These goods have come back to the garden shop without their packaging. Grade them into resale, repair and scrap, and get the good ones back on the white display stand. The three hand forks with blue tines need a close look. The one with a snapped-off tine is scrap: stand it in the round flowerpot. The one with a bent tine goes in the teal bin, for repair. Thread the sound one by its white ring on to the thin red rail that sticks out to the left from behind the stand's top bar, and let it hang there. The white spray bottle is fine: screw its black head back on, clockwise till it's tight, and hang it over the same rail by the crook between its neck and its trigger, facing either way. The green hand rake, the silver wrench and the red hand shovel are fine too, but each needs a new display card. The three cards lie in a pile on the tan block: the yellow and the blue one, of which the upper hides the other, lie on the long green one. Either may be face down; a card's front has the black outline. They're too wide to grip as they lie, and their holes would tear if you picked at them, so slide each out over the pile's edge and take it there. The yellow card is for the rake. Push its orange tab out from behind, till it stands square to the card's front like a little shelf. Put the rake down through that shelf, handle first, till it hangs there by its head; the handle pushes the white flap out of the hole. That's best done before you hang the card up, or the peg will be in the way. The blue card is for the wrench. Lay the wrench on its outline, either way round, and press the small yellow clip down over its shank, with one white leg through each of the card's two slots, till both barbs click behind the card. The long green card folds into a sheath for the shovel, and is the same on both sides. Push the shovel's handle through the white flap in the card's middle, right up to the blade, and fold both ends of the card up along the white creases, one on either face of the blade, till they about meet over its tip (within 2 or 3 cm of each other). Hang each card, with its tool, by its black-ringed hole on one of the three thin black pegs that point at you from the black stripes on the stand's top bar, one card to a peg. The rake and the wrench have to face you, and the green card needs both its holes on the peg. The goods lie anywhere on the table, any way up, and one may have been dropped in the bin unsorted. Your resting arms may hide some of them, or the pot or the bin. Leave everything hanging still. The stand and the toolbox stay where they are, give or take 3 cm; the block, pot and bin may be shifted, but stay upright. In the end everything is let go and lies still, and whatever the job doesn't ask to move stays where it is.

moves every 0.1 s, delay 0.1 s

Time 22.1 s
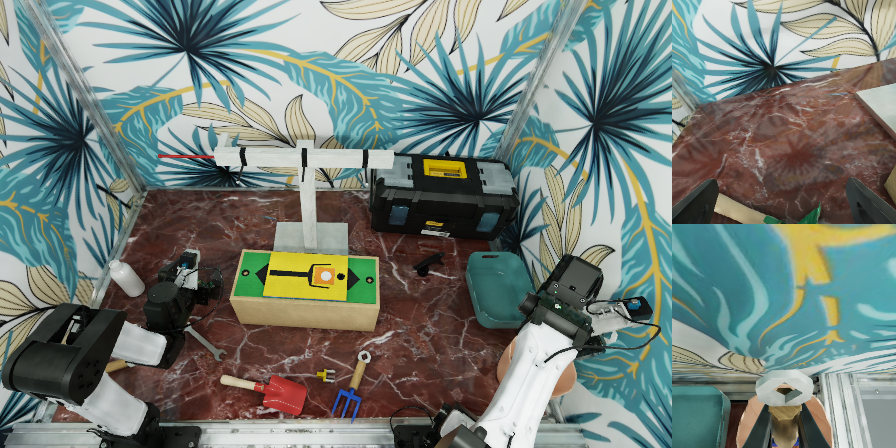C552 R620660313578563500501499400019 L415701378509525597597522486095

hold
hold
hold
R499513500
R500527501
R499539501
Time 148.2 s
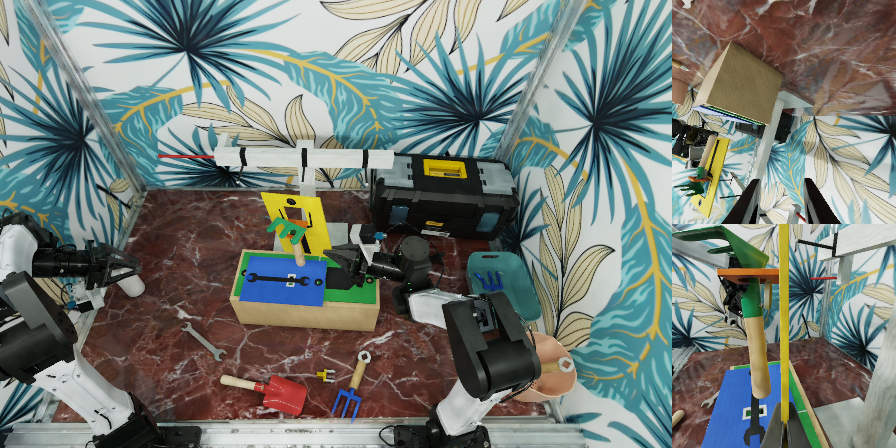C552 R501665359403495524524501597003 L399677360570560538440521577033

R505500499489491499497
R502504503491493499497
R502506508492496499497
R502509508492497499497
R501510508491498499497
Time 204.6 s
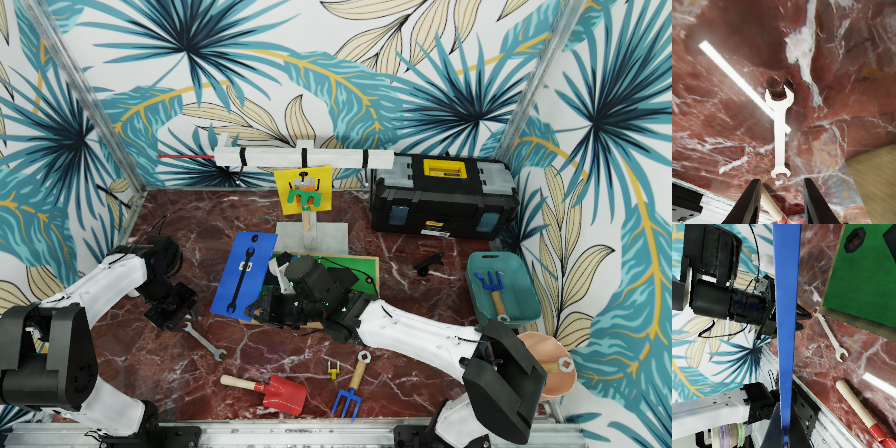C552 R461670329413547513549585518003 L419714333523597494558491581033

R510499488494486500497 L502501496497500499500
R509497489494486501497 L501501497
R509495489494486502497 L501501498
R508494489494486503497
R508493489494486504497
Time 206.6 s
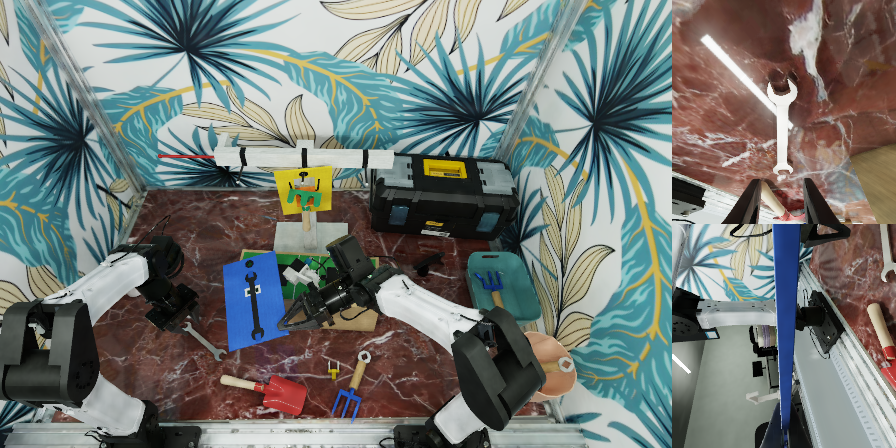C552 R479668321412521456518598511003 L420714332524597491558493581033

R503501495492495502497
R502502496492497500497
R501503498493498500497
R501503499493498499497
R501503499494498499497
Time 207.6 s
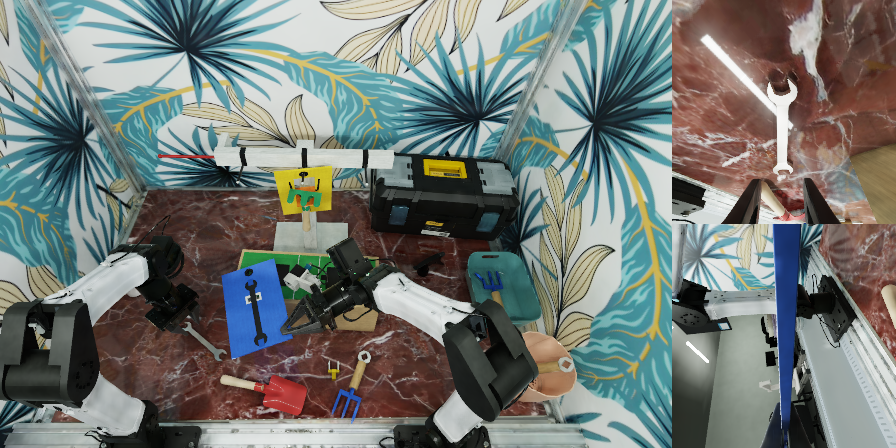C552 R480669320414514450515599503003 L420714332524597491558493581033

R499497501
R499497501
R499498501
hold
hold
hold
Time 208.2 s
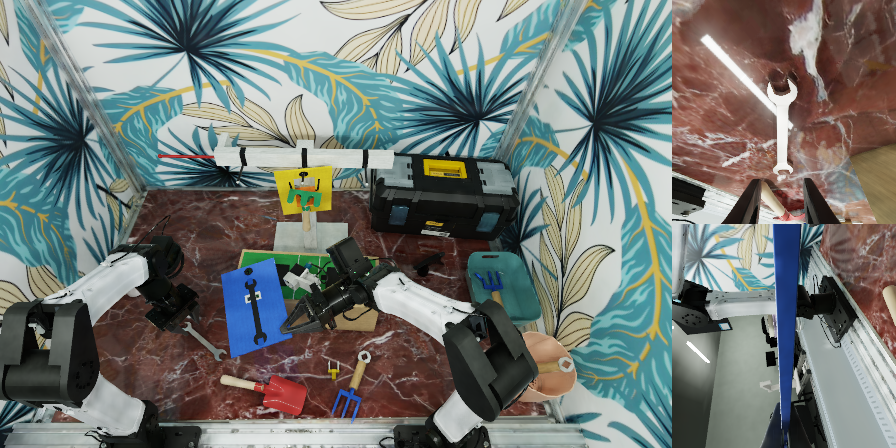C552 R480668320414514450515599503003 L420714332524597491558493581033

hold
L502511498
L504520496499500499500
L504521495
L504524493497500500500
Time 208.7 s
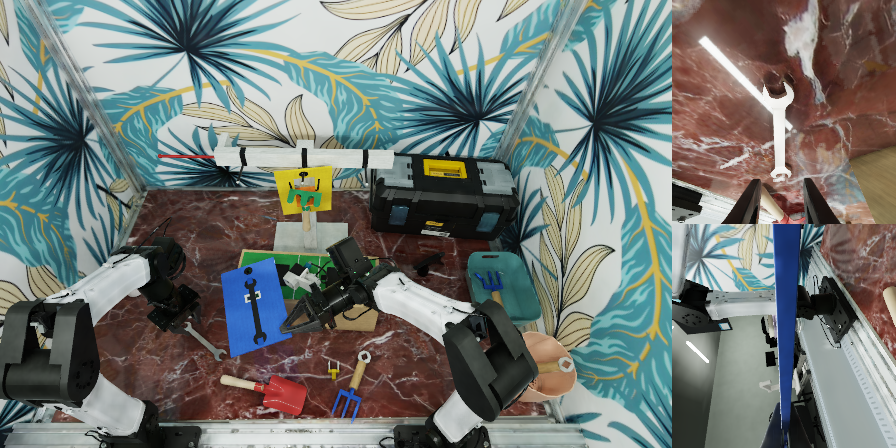C552 R480668320414514451514599503003 L421717332524597491558493581033

L505521495
L505521495498500500500
L504519495
L502517495498499499493
L502515494498499499493
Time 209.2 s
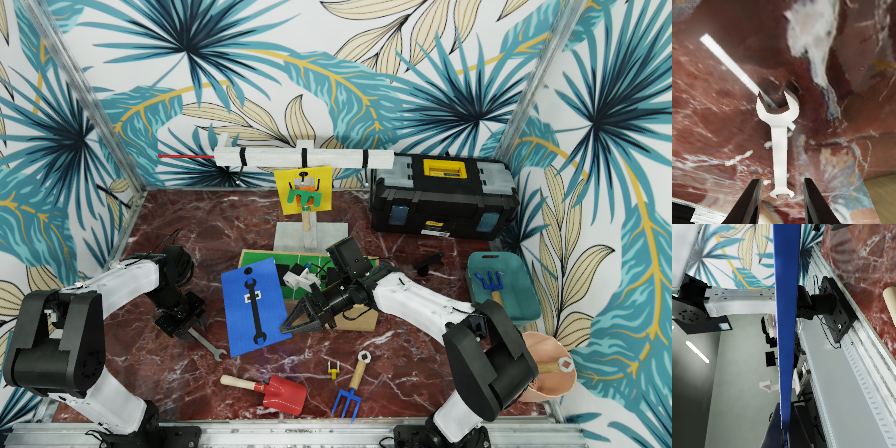C552 R480668320414514451514599503003 L422723331524597489559494581032

L502513494
L503513494
L503513493
L503513492
L502510493
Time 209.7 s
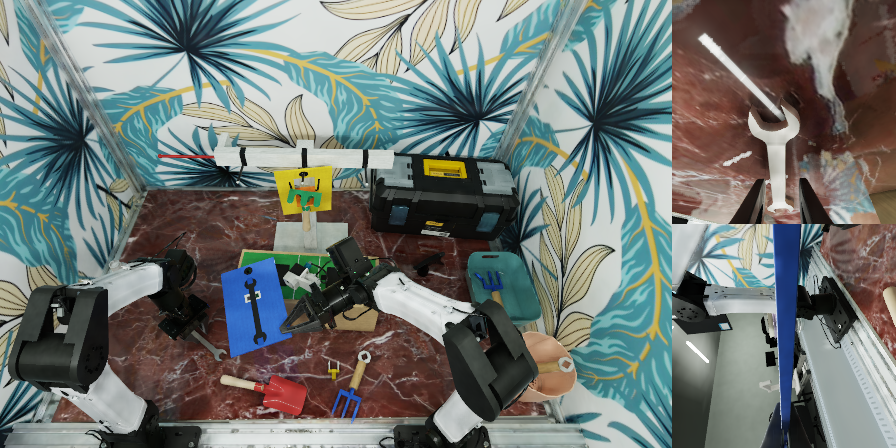C552 R480668320414514451514599503003 L423727331524597489559494581027

L501507494
L501505494
L501505493
L501505492
L501505492
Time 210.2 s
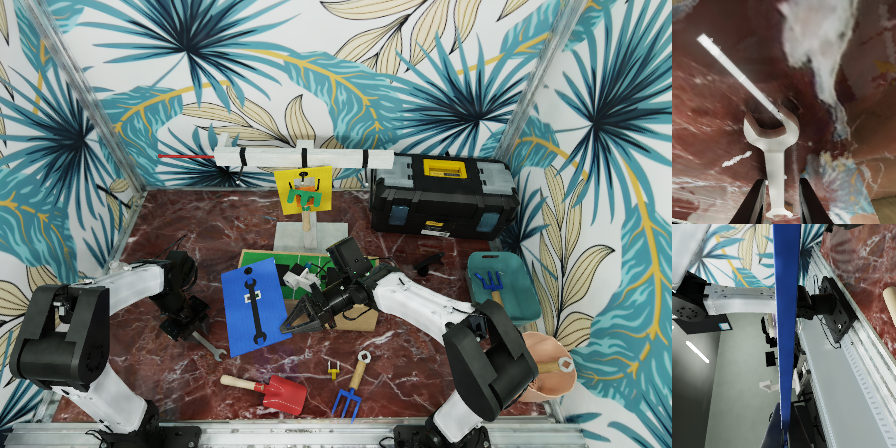C552 R480668320414514451514599503003 L423728331524597490559494581027

L501504493
L500502496
L500502496
L500502496
L500502496
L500502496
L500502496
L500502496
L500502496
L500502496
L500502496
L500502496499500500473
L500502496499500500473
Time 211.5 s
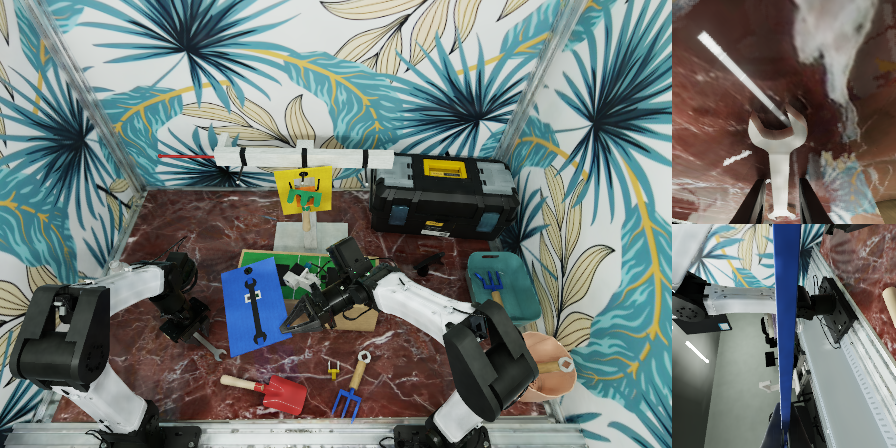C552 R480668320414514451514599503003 L424728330525596490558494581020

L499502495498500501488
L498502495498500501488
L498502495498500501488
L498502495
L498502494
L498502495
L498502495
L498502495
L498502495
L497502495
L498502495
L498502495
L498502495
L497502495
L497502495
L498502495
L499488497500501501490
L500474499501501501490
L501460500505508500490
L502447504510515500490
L504442507517527499490
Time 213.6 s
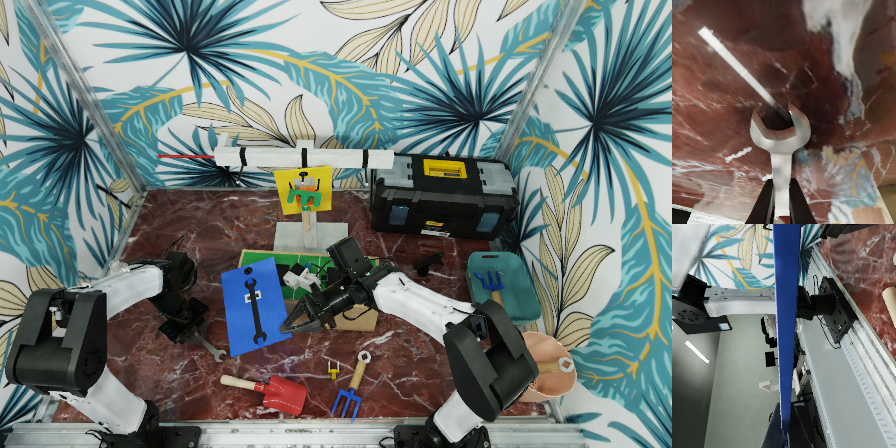C552 R480668320414514451514599503003 L424724329526596489560493580013

L505444503519537499490
L504447498520543500490
L502449496521546502490
L501449496522547503490
L501448497523548503490
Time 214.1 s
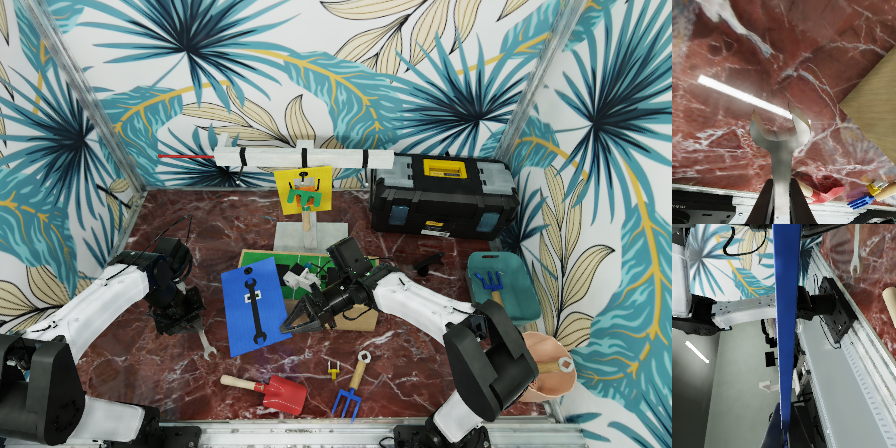C552 R480668320414514451514599503003 L427707329527596498587477544013

L501450497523549504490
L501451496523549505490
L502454496523549506490
L502456497523549506490
L504459499523550507490
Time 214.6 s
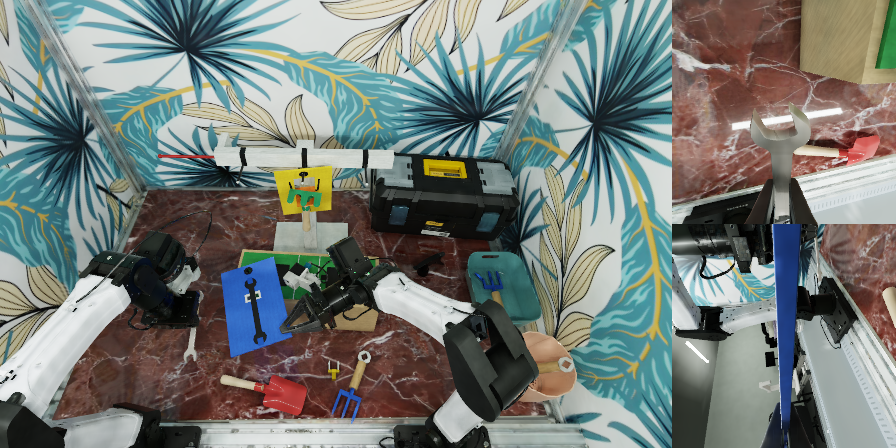C552 R480668320414514451514599503003 L427693327526596506596475485012

L506461500522550507490
L510463503522550508490
L511464505522550508490
L514467507521550508490
L515468508521550509490
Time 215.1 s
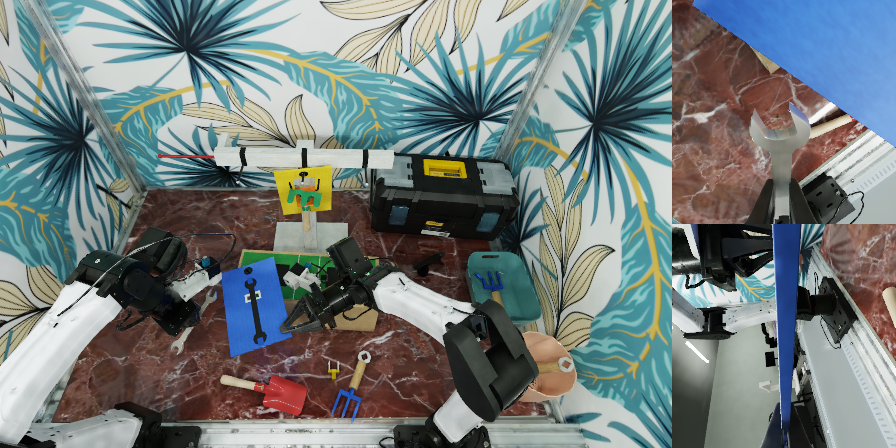C552 R480668320414514451514599503003 L430684326523597509571489430012

L518470509520550509490
L520473511518549510490
L521475512517549510490
L522475512517548511490
L523475511517548511490
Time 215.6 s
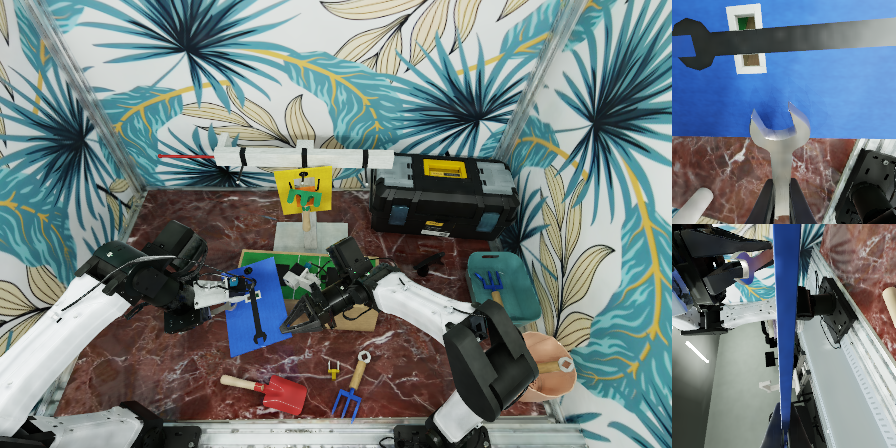C552 R480668320414514451514599503003 L439678329518598509517506402012

L523474510517548511490
L523475510516548511490
L522475510516548512490
L522475509515548512490
L522475507515548513490
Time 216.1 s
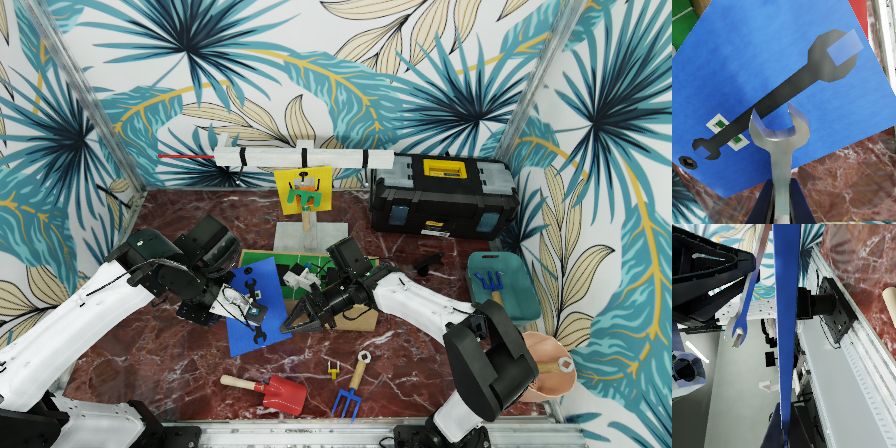C552 R480668320414514451514599503003 L450672332511599512457515411012

L521475506514547514490
L520476505514547515490
L516478505513542513490
L513481505512537512490
L508491505510527508490
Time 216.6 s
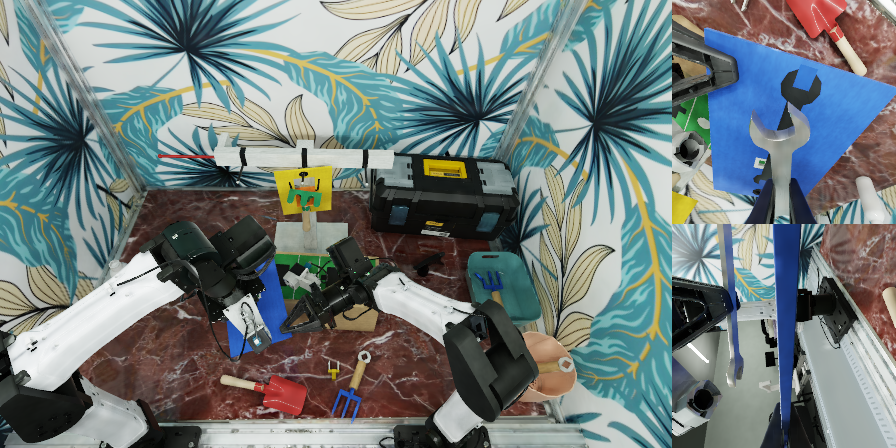C552 R480668320414514451514599503003 L461668332502598519414511450012

L506500506508519505490
L504508506506511502490
L505511507506506499490
L506503508507504497490
L507493508507503495490
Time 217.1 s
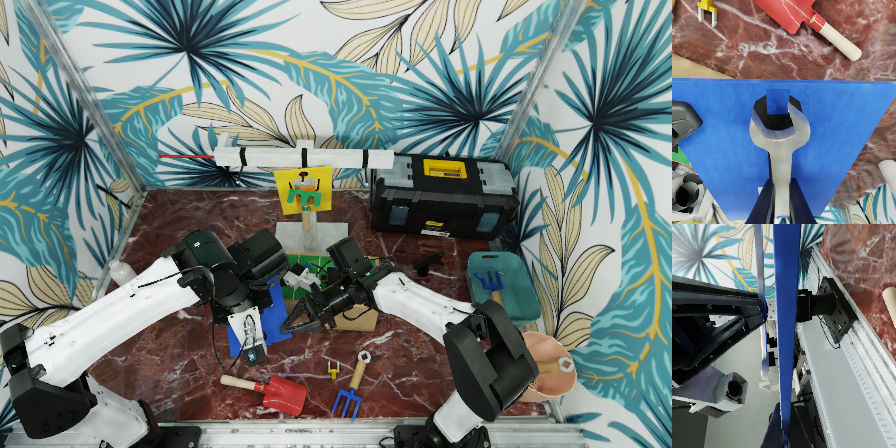C552 R480668320414515451515599503003 L462674331496598520405502468012

L506485508507502494490
L504485506506502494490
L503485505506502495490
L502485505506501495490
L502486504505501496490
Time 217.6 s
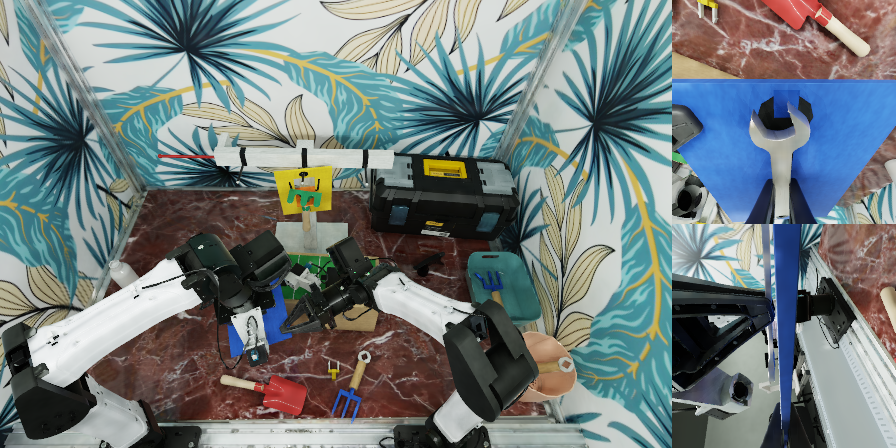C552 R480668320414515451515599503003 L464675333497598522405504469012

L502489503504501497490
L502492503503500498490
L501496502
L501498501
hold
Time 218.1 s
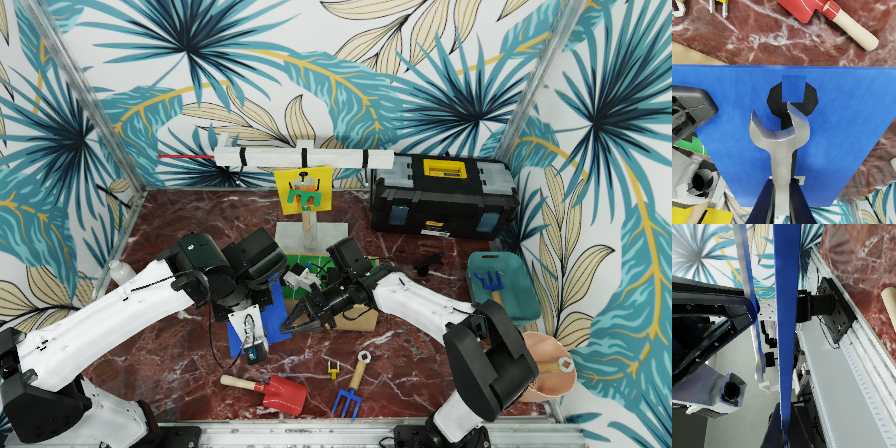C552 R480668320414515451515599504003 L464672334500597525405508470012

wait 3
L499501498500501499490
L498502495
L498503495500501498490
L497507492499502499490
L497510491
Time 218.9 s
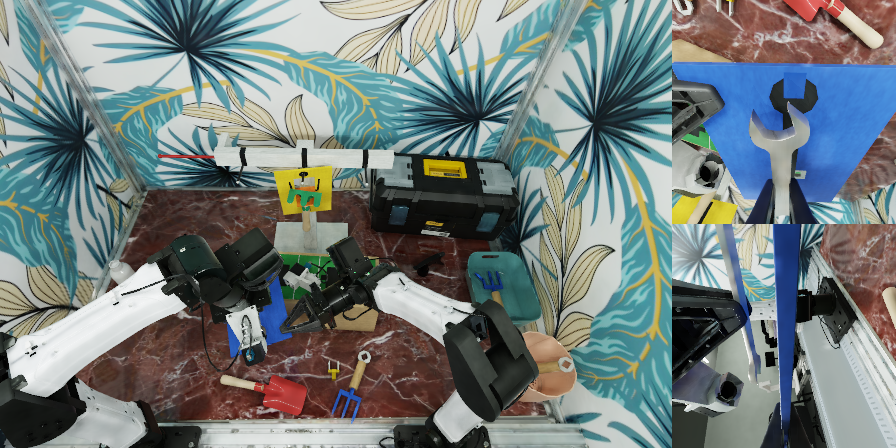C552 R480668320414514451514599504003 L464670333503596528405511471012

L498510493
L499509496
L499508498
L498508498
L498508497
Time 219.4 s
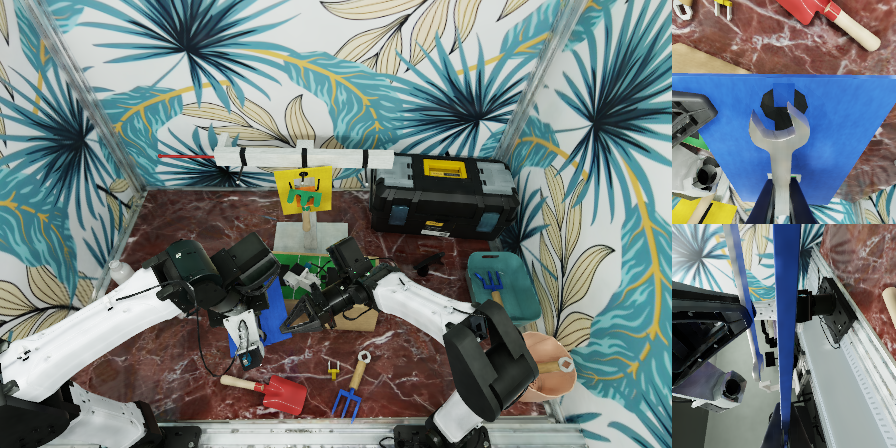C552 R480668320414514451514599504003 L464671332504596528405512472012

L498508497
L498507498
L500504498
L500502499
hold
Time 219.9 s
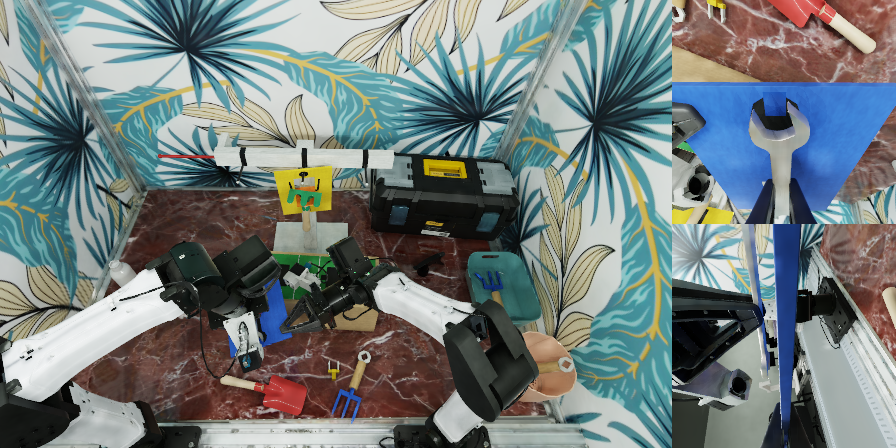C552 R480668320414514451514599504003 L463672331502596527405510472012

hold
L501503500
L502505501500500501490
L502506501
L502506502
L502505502
L502504502
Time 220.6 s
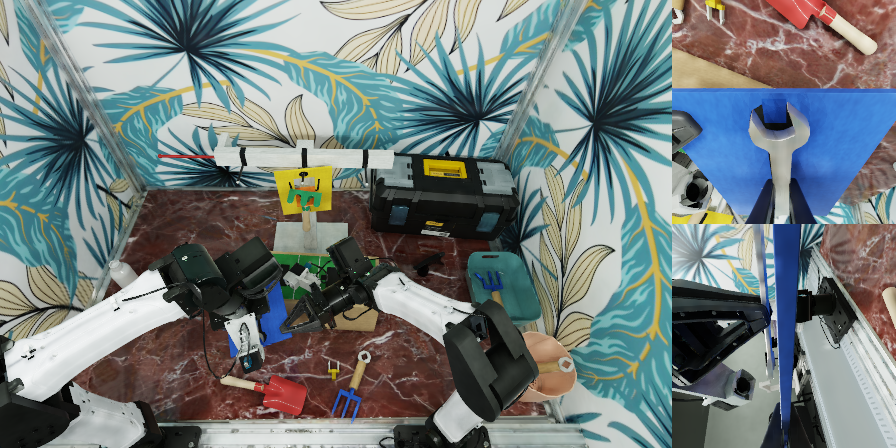C552 R480668320414514451514599504003 L463674331502596526405510472012

L501502501
L501502501
L500502501
L500502501
L500502501
L500502501
L500502501
L500502501
L500502500
L500501500499500501516
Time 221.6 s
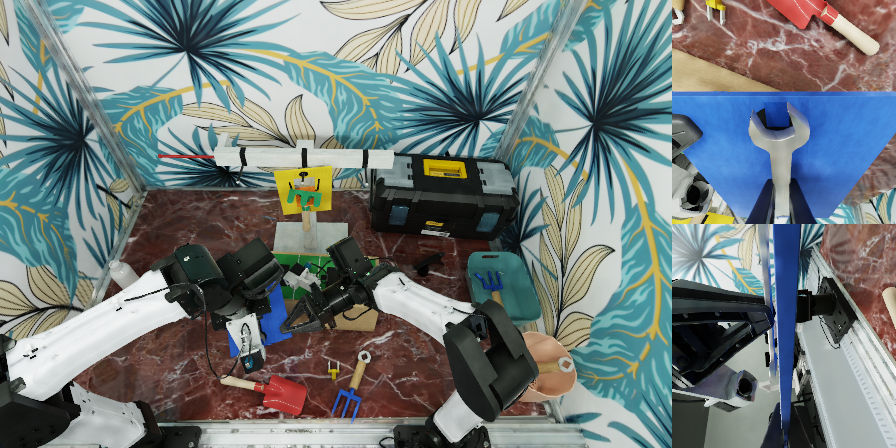C552 R480668320414514451514599504003 L464674331502596526404510472012

L500501500500500501516
L500500500500499500514
hold
hold
hold
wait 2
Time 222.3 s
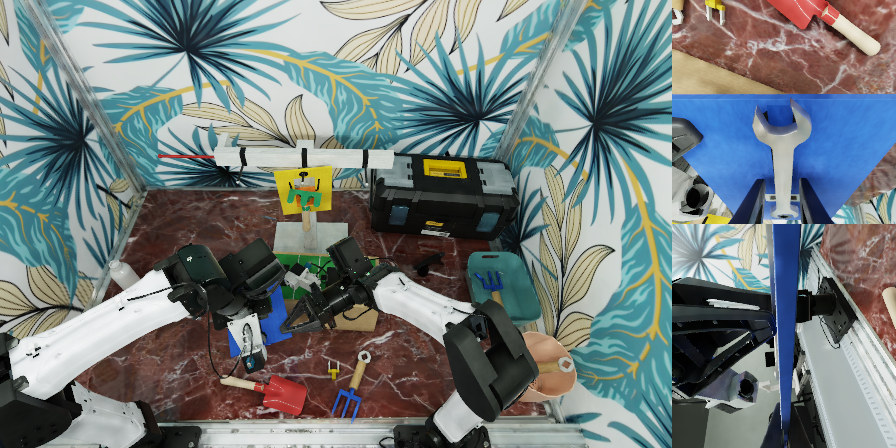C552 R480668320414514451515599504003 L464675331502596526404510472027

hold
hold
L500490500
L500481500
L500472500
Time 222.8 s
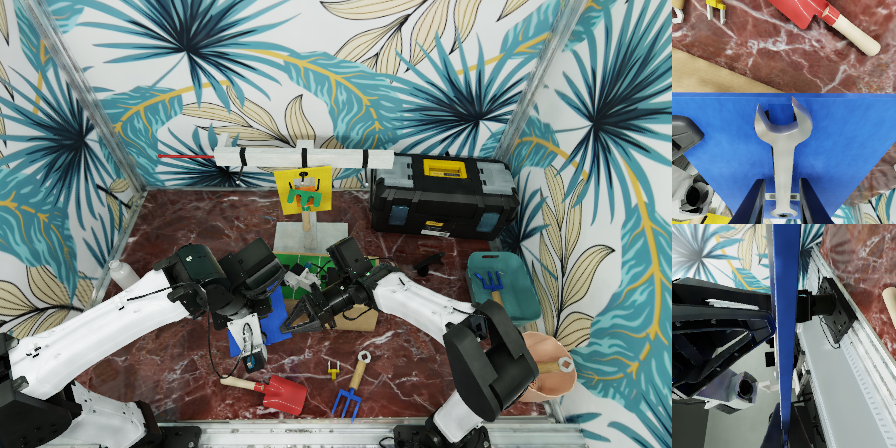C552 R480668320414514451515599504003 L464674332502596527405510471027

L499471498
L502480489500500500500
L506488482501499498500
L516494468504498492500
L523493460507496486500
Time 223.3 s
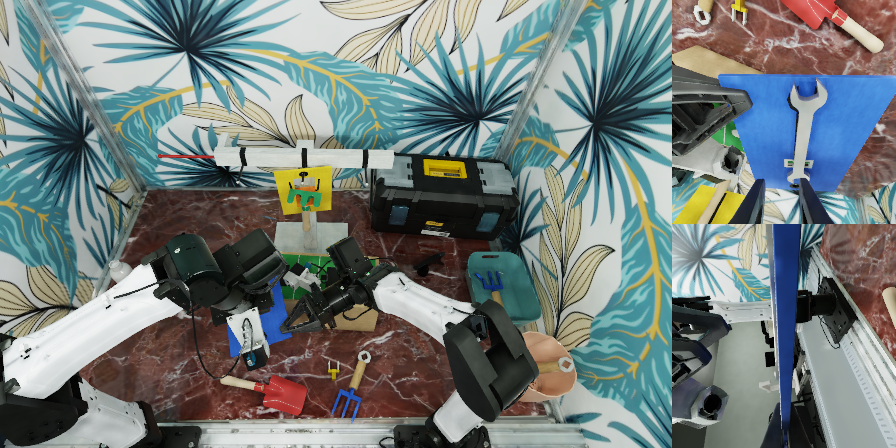C552 R480668320414514451515599504003 L468665329506595529405514473027

L527495456508497481500
L530497460508497478500
L532507471508497481505
L535515479507498485505
L538527489508499493500
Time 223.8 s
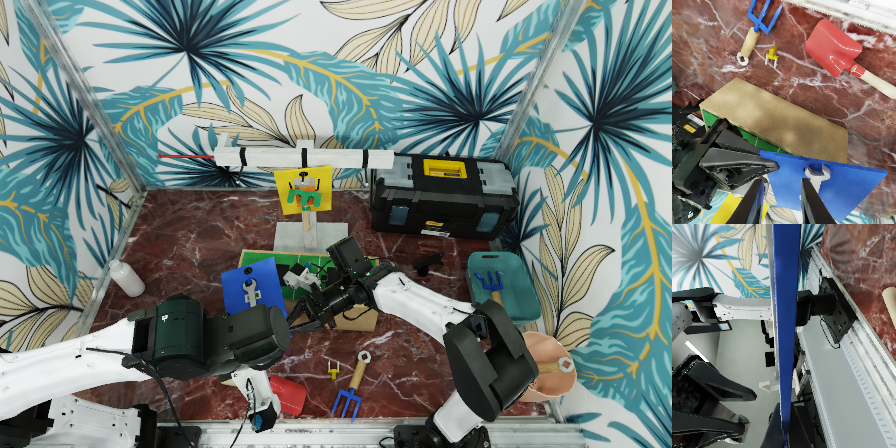C552 R480668320414514451515599504003 L478667310522591535407531479031

L540536495508500499500
L542550504508500508500
L542560509508501516500
L540563516506504520500
L538561520504507522500
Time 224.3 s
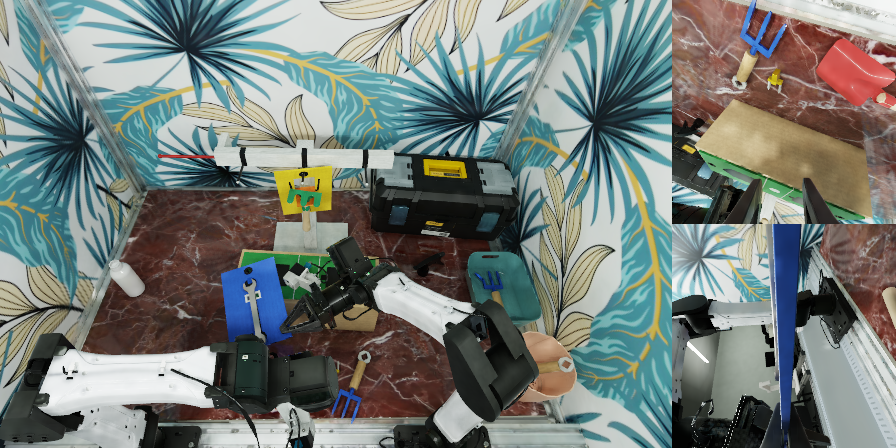C552 R480668320414514451515599504003 L491687308512590541403520484032

L536546522500510517500
L533536523497512514500
L522524519496512510500
L516518512495511508500
L508510505496509505500
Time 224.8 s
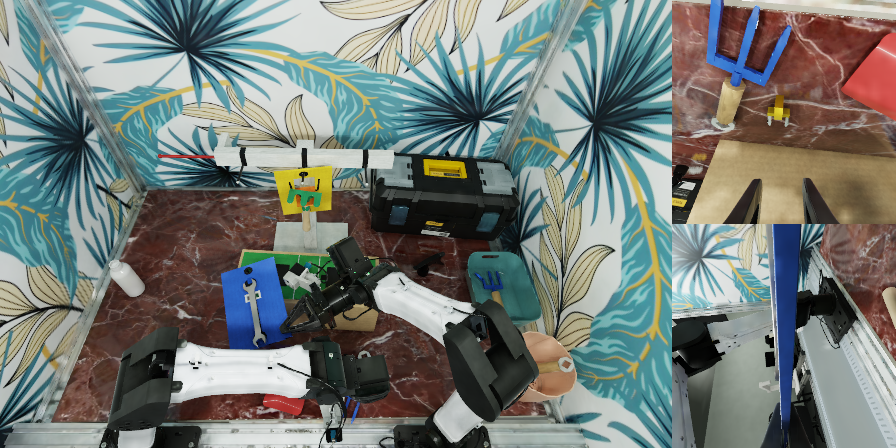C552 R480668320414514451515599504003 L503706315495591541400498493032

L505505502496506503500
L502502501497504502500
L501502502498502501500
L501502502498502502500
L500502502
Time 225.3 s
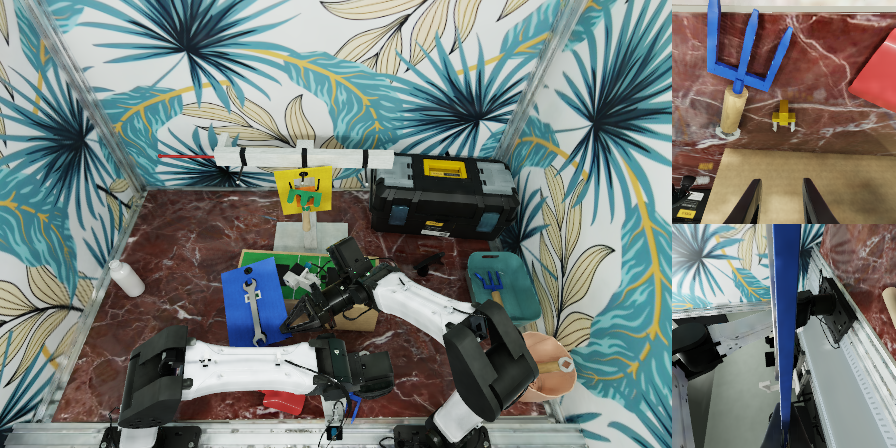C552 R480668320414514451514599504003 L505707315495592539400496498032

L500502502
L498502501
L498502499
L499501499
hold
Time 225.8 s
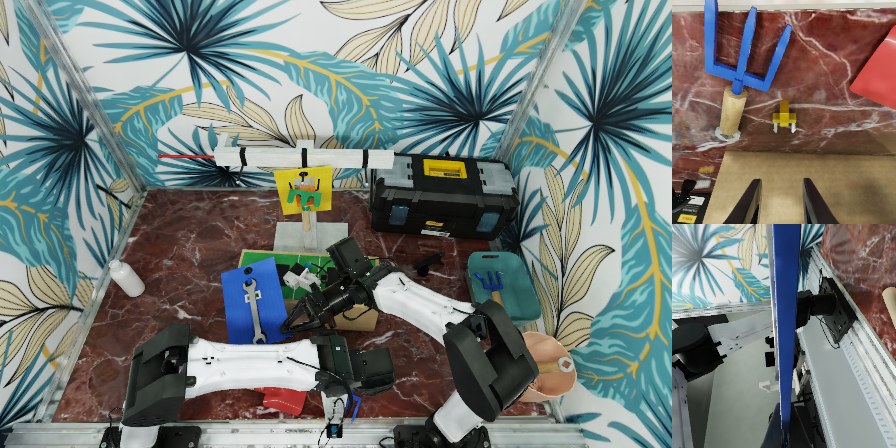C552 R480668320414514451514599504003 L505708315495592538400494500032

hold
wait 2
L500511500
L501521500
L501532500
L500537499500499500500
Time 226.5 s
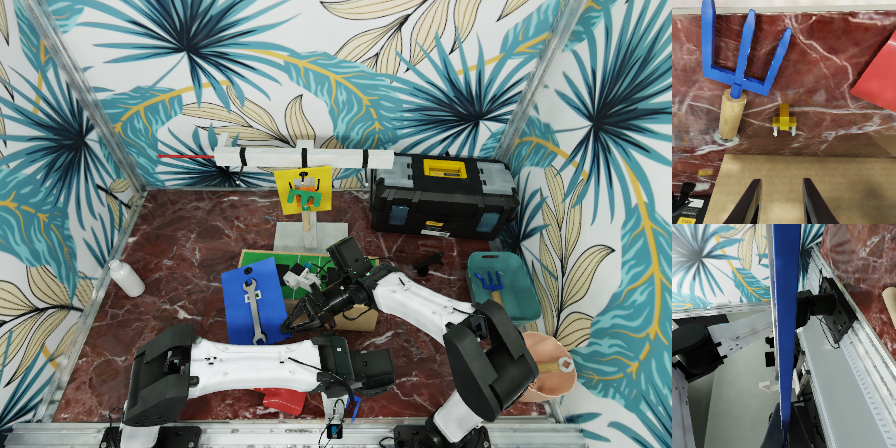C552 R480668320414514451514599504003 L505711315494592538400494500032

L501528500
L503522500
L504519500501499497500
L503520500
L501519500
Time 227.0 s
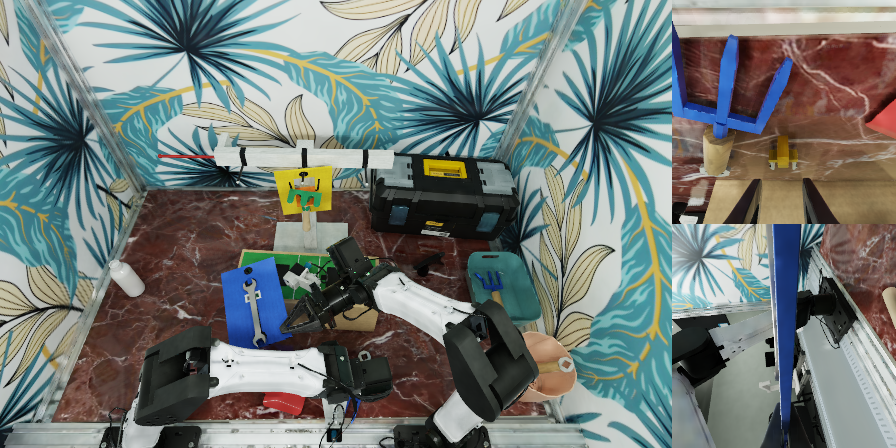C552 R480668320414514451514599504003 L505720315493592538400493500032

L500516500
L500514500
L500512500
L499513500
L498514499
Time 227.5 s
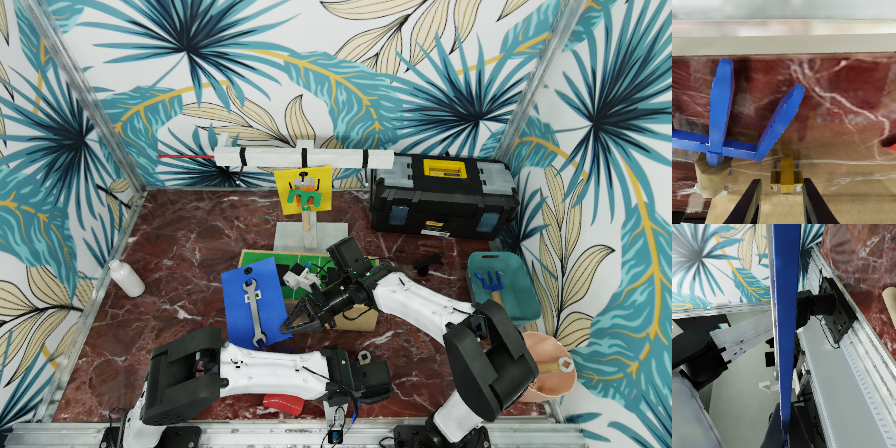C552 R480668320414514451514599504003 L505724315494592538400494500032

L498513499
L497510500
L498507500
L498506499
L497505499
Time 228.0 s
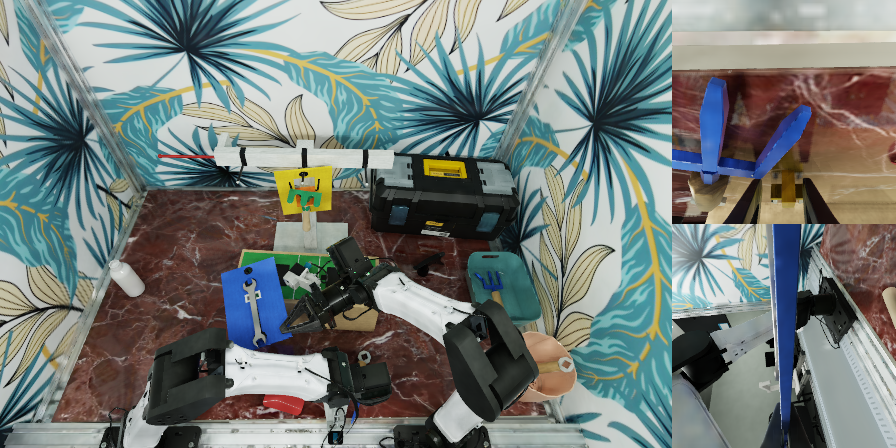C552 R480668320414514451514599504003 L506726315494592538400494500032

L497505499
L497504499
L499502500
hold
hold
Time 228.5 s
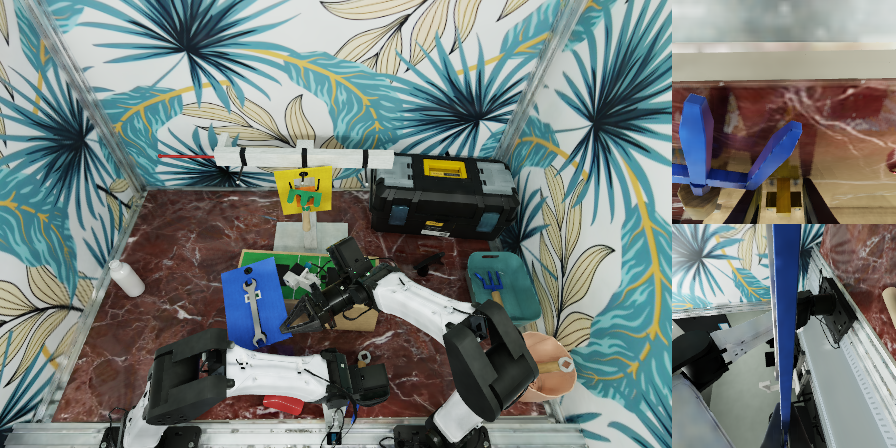C552 R480668320414514451514599504003 L505728315494592538400494499032

L500500500500499500468
L500500500500499500468
L500500500500500500487
L500500500500500500491
L500500500500500500493
